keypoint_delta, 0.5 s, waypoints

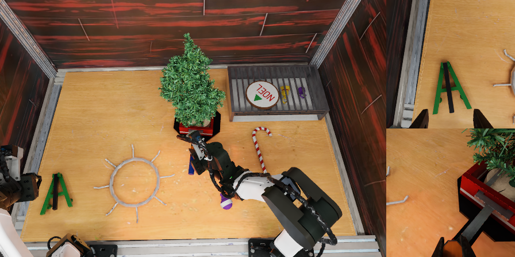R -13 850 353, -54 53 66, 77 0 63, 16. L -474 717 206, -11 83 55, 99 5 13, 42. Camera 924, -1 89 46, 100 2 0

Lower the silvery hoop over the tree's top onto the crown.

R501501501480499485518499516 L503501501510495502518501506
